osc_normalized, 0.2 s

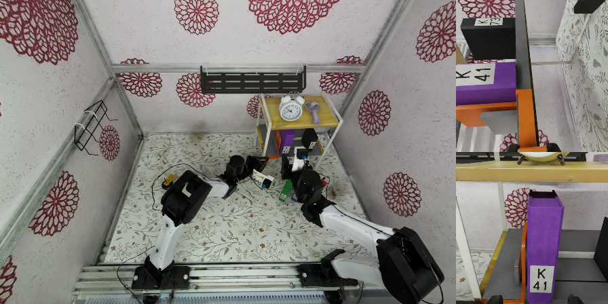R 376 -193 251, 100 5 -5, 5 -100 1, 50. L 426 -113 158, 53 -84 -9, -4 8 -100, 18. Camera -122 64 880, 64 -1 -77, -2 -100 0

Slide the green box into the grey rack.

[-0.292, -0.002, -0.158, 0.043, 0.065, -0.103, -0.09, 0.000, 0.000, 0.000, 0.000, 0.000, 0.000, 0.94]
